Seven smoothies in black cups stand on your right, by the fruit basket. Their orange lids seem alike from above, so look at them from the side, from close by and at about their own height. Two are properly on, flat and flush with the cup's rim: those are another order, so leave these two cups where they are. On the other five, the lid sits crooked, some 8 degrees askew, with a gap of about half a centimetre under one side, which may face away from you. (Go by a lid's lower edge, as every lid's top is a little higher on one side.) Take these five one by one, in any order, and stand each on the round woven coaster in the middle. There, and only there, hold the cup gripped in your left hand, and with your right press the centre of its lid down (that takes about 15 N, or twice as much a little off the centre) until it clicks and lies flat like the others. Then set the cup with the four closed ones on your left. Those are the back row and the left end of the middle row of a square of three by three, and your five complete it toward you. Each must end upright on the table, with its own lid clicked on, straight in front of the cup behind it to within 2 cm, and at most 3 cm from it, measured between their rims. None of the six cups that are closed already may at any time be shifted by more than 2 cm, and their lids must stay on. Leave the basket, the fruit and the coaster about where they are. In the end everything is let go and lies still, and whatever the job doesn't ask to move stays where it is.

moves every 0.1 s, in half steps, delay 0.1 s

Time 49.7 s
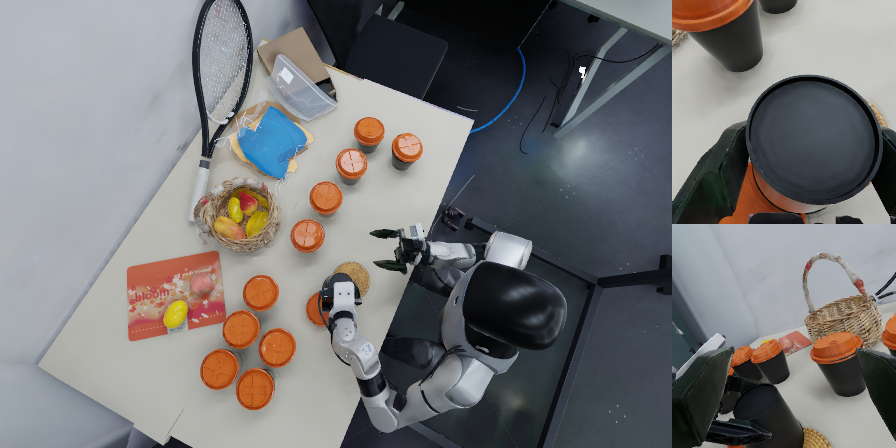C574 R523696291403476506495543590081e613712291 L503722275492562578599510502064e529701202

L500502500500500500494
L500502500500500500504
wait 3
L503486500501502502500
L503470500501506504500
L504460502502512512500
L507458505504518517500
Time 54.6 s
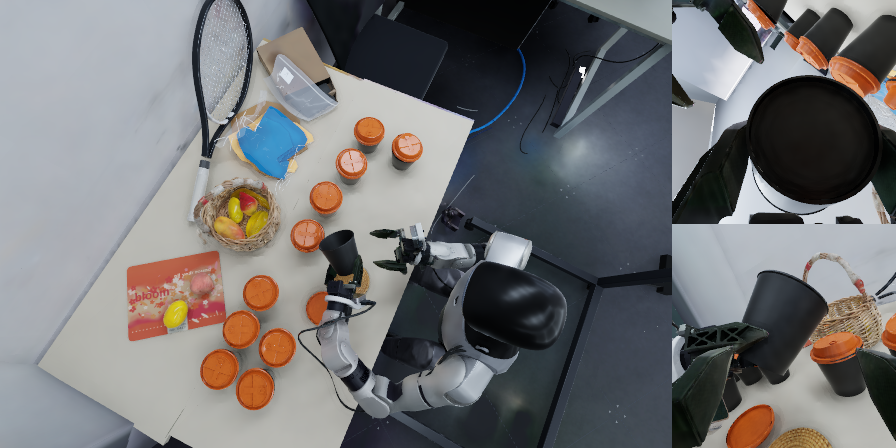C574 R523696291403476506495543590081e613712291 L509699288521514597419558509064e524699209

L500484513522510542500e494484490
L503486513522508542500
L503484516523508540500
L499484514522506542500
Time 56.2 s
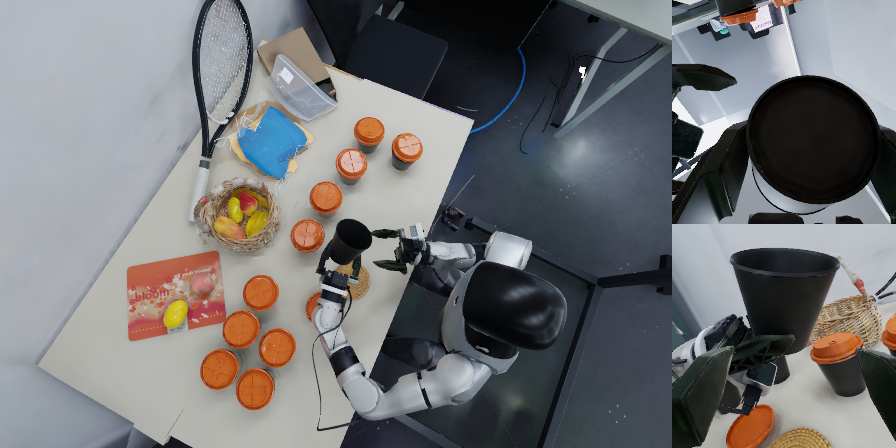C574 R523696291403476506495543590081e613712291 L507695294527494596408470525064e517686212

L498490501
L498488501
L498488501
L500488503
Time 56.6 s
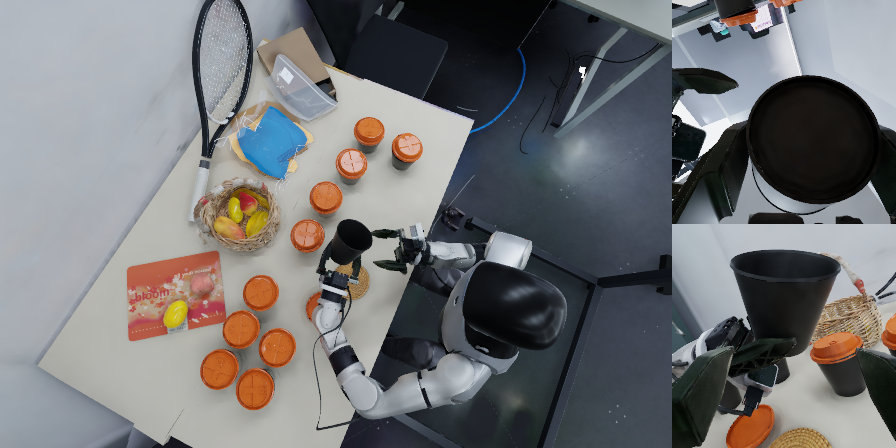C574 R523696291403476506495543590081e613712291 L507695294527494596408468524064e517686213

L498490501
L498494501
hold
hold
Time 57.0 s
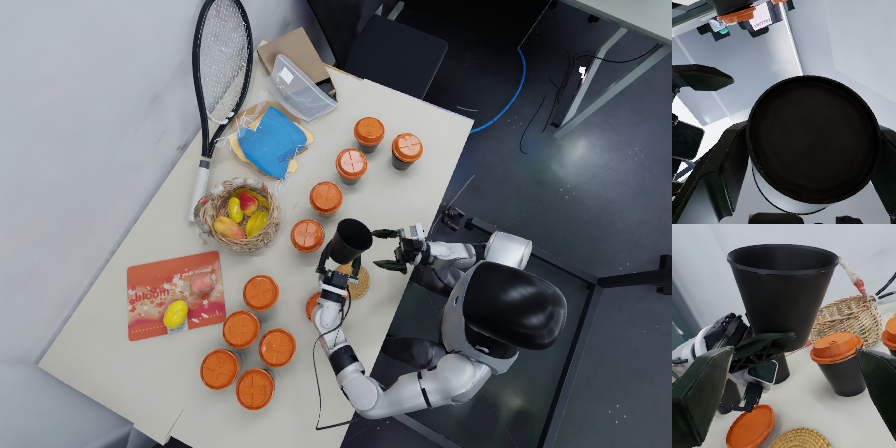C574 R523696291403476506495543590081e613712291 L507694294527493596409467524064e516685213

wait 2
R486490499
R473480496
R458476496499498498500
R452478499
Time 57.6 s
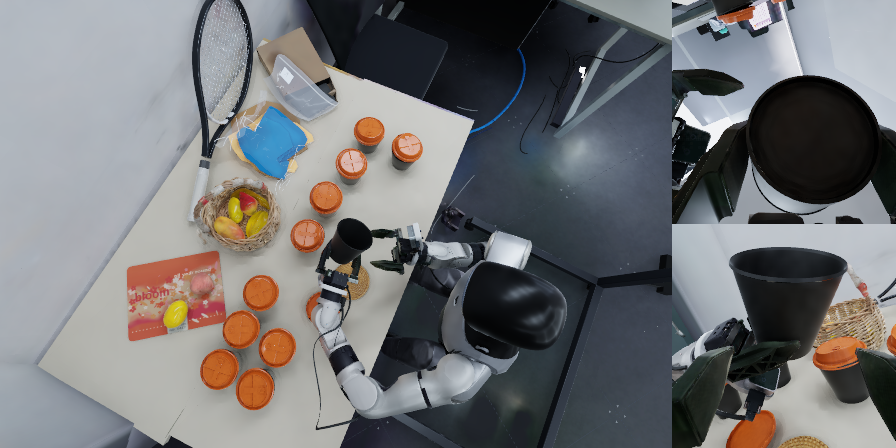C574 R520694291403475506495542591081e609714292 L507693294528493596409466524064e516685213

R450486500
R454492504
R461500506
R468498506
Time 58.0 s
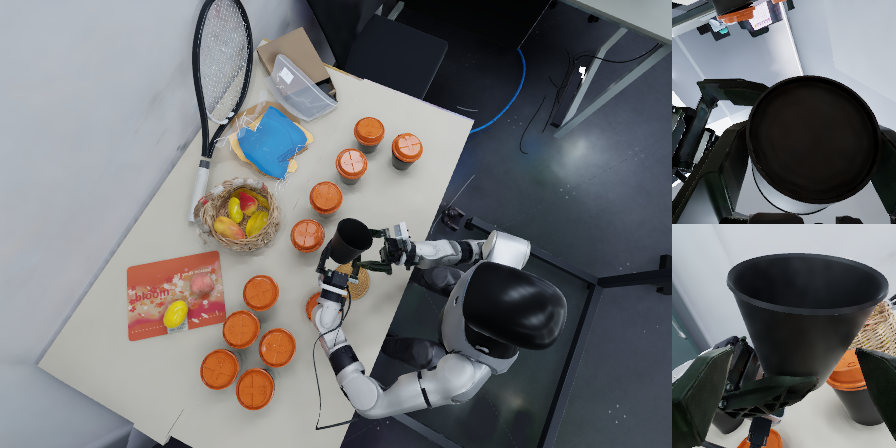C574 R512691290403476505494543590081e600716294 L507693294528493596409466524064e516685213

R474498506
R478496505
R480496504
R487496503
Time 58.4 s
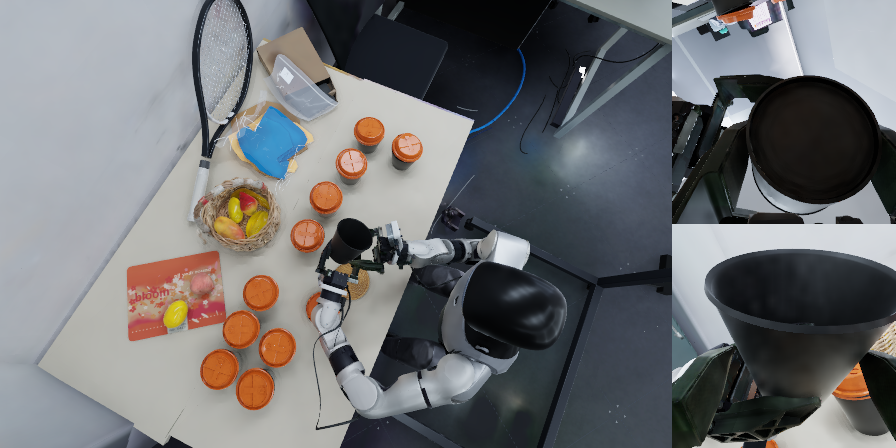C574 R508690291403477505495543590081e595717294 L507693294528493596409466524064e516685213

R487496503
R484494503
R483494504
R487494503
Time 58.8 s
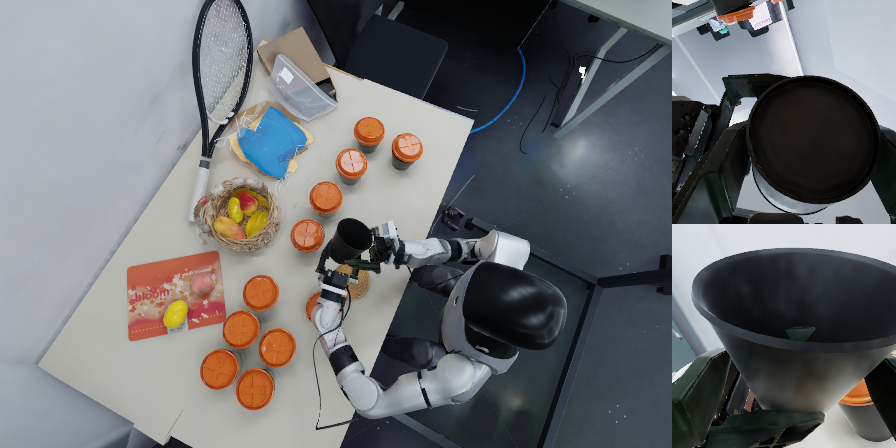C574 R505690291403477505495543590081e593717294 L507693294528493596409466524064e516685213

R494496502
R497496503
R497496503
R497496503
R497496503
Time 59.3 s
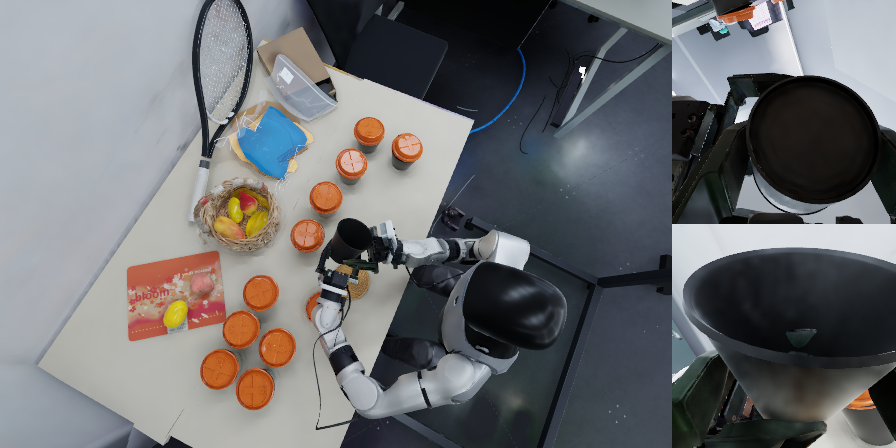C574 R504690291403477505495543590081e591717294 L507693294528493596409466524064e516685213

hold
hold
hold
hold
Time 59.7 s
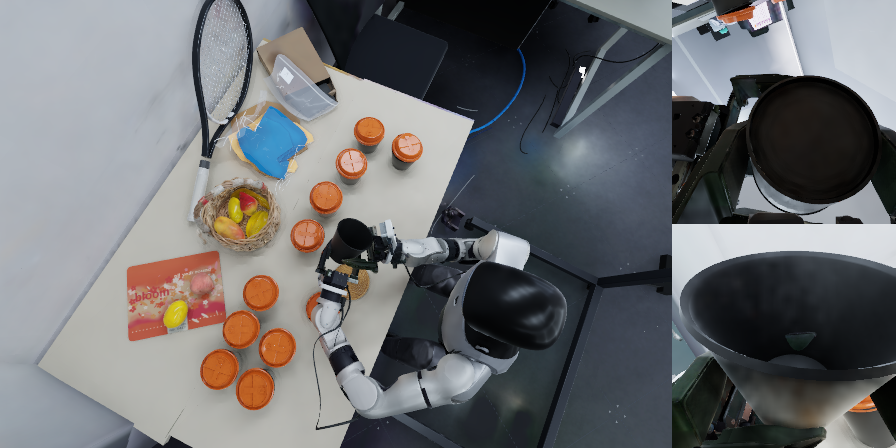C574 R504689291403477505495543590081e591717295 L507693294528493596409466524064e516685213

R498500501
R497498505
R498498504500500500493
R498500501502500499493
R500500500502500499486
R500500497502498499486
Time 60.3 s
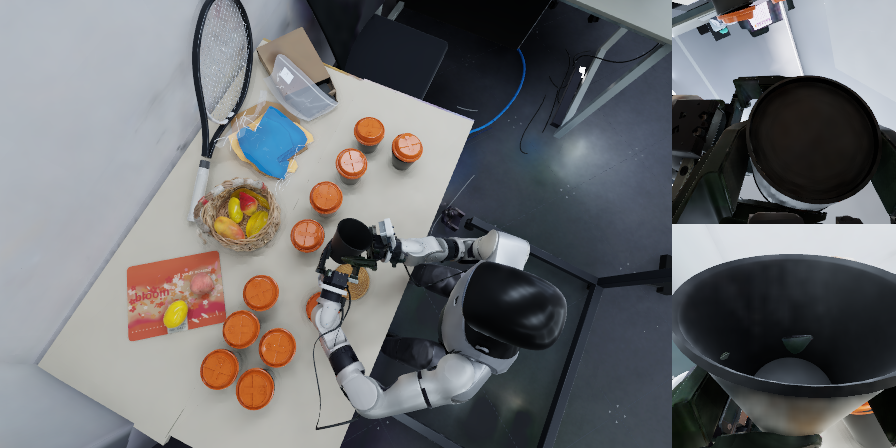C574 R504689292403477506495543590074e590717295 L507693294528493596409466524064e516685213

R500500497500498500486
R500500497500498500486
R500498497500498500493
R500498497500498500493
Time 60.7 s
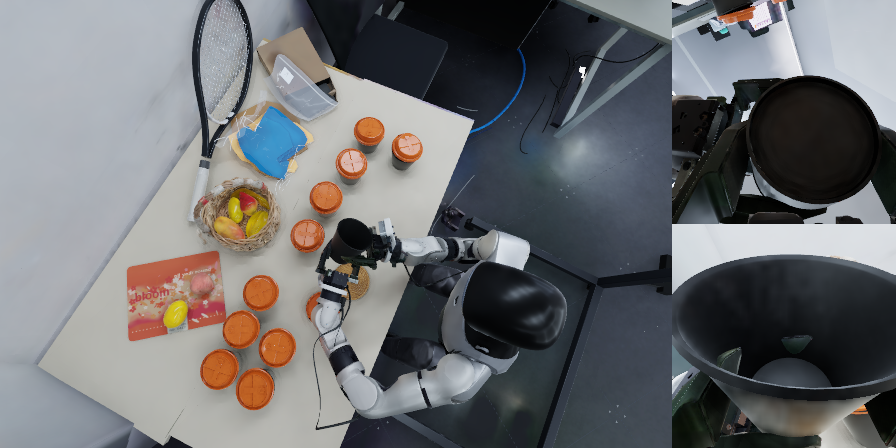C574 R504689292403478506496543590069e590717295 L507693294528493596409466524064e516685213

R500498497500498500493
hold
hold
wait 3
L500500500500500500518
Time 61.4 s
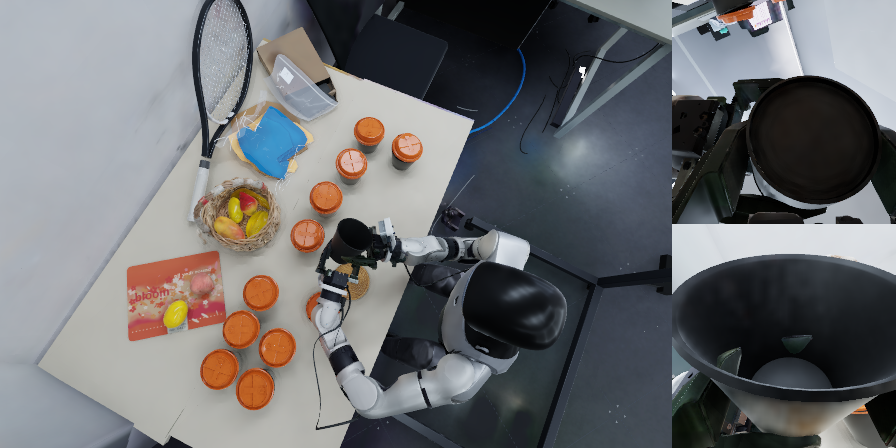C574 R504689292403478506495543590069e590717295 L507693294528493596409466524064e516685213

L500500500500500500518
L500500500500500500512
R501500504
R501500504
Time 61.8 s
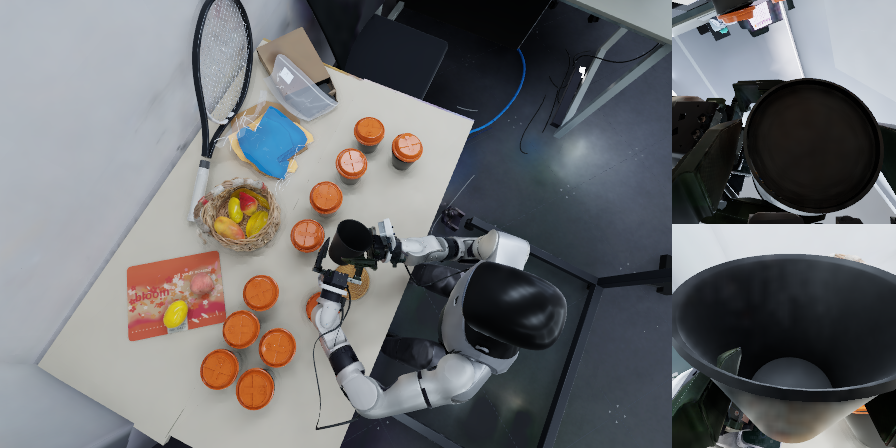C574 R504689291403478504494543590069e590717295 L507693294528493596409466524081e516685213

hold
hold
hold
hold
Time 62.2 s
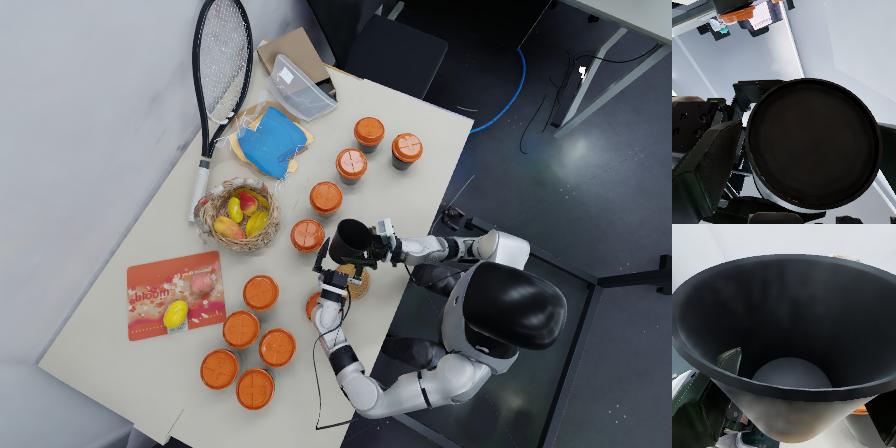C574 R504689291403478505494543590069e590717295 L507693294528493596409466524081e517685212

L493502480
L487504456
L479504431498500494500
L477504423497500490500
L480500433497500490500e507478465
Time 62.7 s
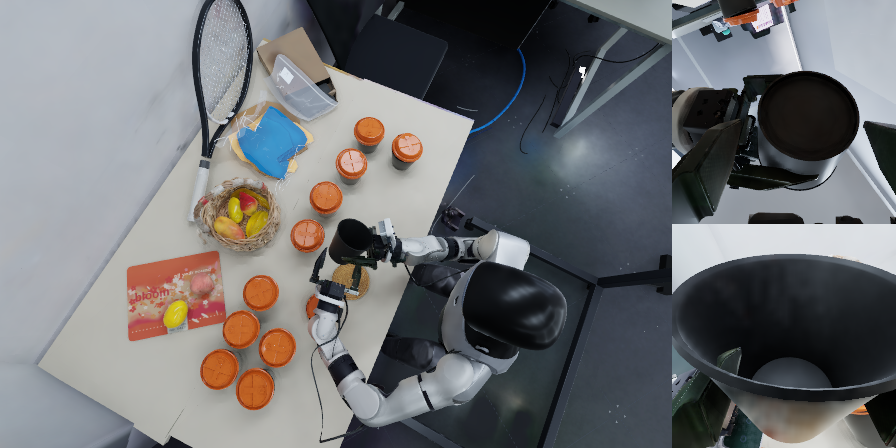C574 R504689291403478505495543590069e590717295 L505695287528494596409468525081e518685208

L485500445492498478500e506472469
L489506449485498466500
L491512455480498457500
L493510467478498455500
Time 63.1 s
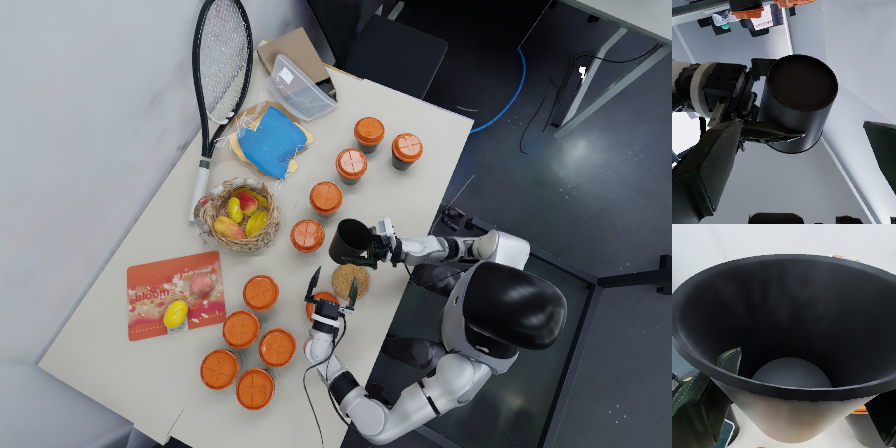C574 R504689292403478505495543590069e590717295 L502694277527496596405482526081e519680202

L495508473478496455500
L497510474476494455500
L498510476476494455500
L499512477476492455500
